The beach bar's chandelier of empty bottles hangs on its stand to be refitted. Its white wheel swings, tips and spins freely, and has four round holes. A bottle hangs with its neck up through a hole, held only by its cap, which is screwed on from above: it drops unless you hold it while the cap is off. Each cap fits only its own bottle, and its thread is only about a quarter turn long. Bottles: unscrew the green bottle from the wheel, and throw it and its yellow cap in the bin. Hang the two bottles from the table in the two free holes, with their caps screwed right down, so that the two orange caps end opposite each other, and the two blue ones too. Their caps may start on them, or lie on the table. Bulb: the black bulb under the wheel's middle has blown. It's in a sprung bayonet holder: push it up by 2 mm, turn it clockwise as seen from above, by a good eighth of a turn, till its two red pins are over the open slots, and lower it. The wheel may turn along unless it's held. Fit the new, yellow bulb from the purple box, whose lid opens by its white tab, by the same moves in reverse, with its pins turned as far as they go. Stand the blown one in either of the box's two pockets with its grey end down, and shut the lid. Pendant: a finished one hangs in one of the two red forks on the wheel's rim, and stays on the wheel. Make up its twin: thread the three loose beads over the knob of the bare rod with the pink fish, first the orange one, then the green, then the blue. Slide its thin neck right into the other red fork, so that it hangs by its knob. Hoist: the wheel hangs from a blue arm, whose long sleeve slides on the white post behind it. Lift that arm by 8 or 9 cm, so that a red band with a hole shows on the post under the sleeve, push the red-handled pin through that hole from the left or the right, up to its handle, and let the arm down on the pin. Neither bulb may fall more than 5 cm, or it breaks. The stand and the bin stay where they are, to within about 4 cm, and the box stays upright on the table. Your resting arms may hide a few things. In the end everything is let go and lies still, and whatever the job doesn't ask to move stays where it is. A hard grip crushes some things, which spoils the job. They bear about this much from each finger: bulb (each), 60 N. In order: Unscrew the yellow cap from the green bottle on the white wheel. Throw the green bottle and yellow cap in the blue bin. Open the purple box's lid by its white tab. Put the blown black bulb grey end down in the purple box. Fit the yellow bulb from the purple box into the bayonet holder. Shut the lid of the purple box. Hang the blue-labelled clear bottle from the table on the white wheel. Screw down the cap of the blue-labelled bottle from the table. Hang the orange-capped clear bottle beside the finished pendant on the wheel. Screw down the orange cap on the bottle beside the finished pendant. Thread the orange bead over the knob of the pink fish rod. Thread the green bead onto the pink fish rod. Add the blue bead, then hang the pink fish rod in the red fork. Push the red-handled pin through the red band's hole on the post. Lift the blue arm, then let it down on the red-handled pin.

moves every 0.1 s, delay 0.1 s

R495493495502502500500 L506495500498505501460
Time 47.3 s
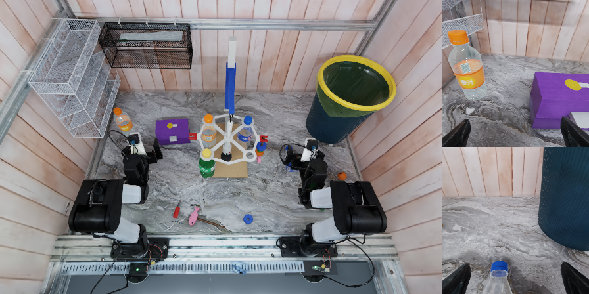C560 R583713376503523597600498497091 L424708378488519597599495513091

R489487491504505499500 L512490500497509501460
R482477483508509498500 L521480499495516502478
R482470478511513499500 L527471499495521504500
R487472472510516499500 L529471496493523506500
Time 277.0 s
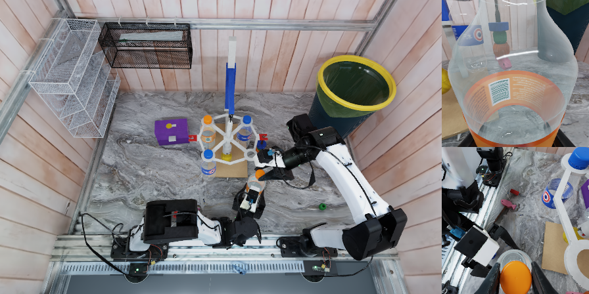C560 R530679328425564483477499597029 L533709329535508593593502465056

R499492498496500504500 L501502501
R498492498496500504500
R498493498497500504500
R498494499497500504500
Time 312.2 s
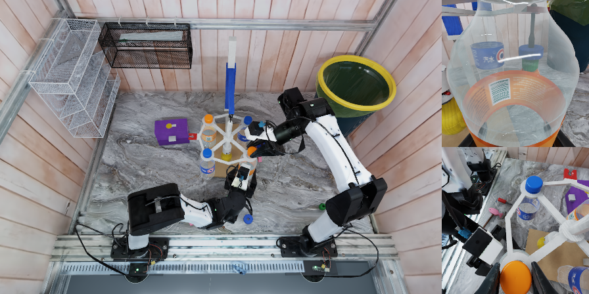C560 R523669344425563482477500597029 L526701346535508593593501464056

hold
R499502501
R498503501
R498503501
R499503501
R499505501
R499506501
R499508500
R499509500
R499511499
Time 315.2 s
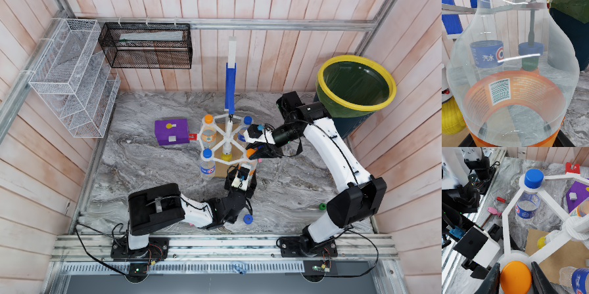C560 R522673344424562482477500597029 L526702346535508593593502464056

R500482500500500499500
R500483500
R500488499 L498502501
R500493499 L498502501
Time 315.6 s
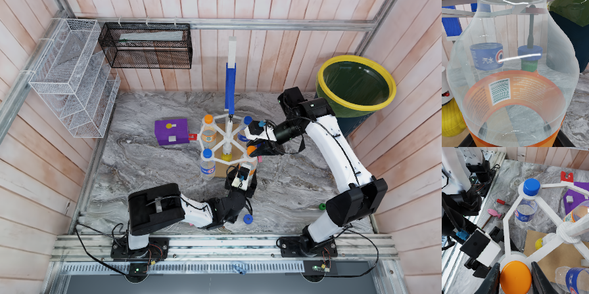C560 R522668344424562483477499597029 L526701346536507593593501464056

R500497499 L499502500
R500499500
R499501501
R499502501 L498502501
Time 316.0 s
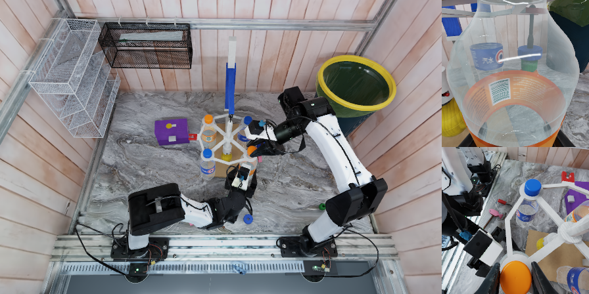C560 R523668344424563482477500597029 L526701346536507593593501464056

R499502501 L499501501
L499501500
hold
hold
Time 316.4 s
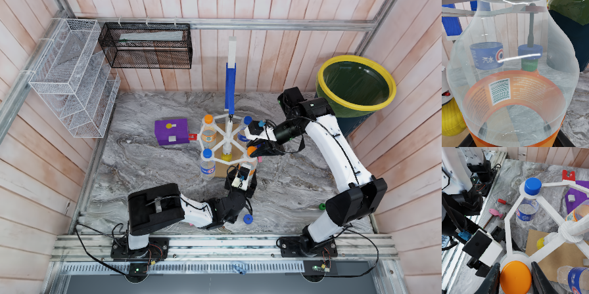C560 R523669344424563482477501597029 L526701346536508593593502464056

hold
hold
hold
R500500501
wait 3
R500501501
R500503501
R500505501
R500507500
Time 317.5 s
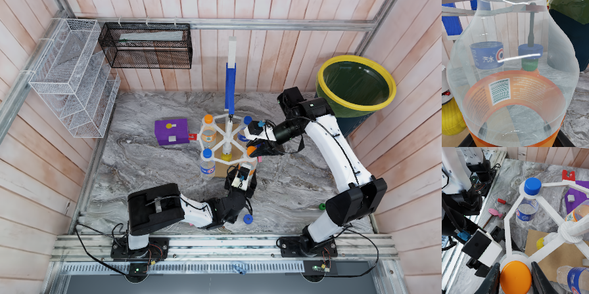C560 R522669344424563483477500597029 L526701346535508593593502464056

R500509499
R500509499
R501508499
R500508499
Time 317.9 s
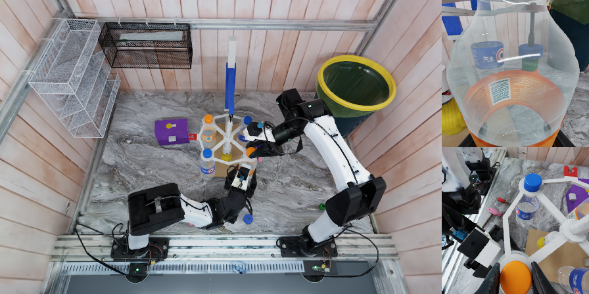C560 R522671344425563482477501597029 L526701346535508593593502465056

R500505499
R501502499
hold
hold
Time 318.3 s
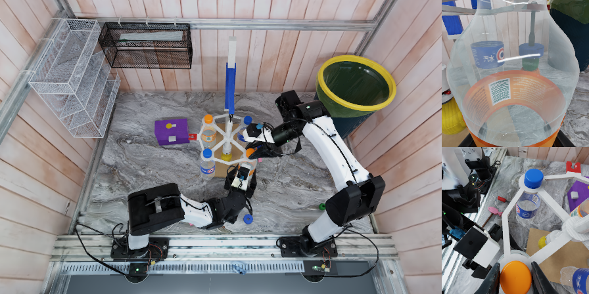C560 R522673344425563481477502597029 L526702346535509593594502465056

R501500500501504500500
R500500500501509500500
R500500501501516500500
R500500503501522500500
R500500504500526499500
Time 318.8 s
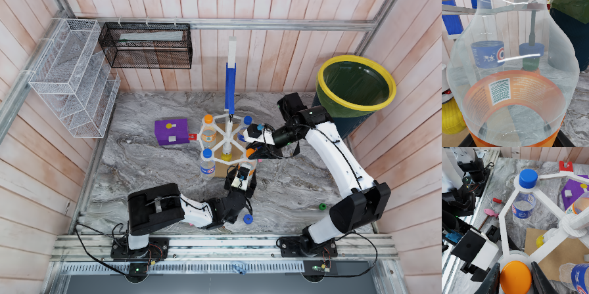C560 R522673344423562489486500599029 L526702346535509593594502465056

R500501505498528499500
R500501506497529499500
R500501506496529500500
R500500507496530500500
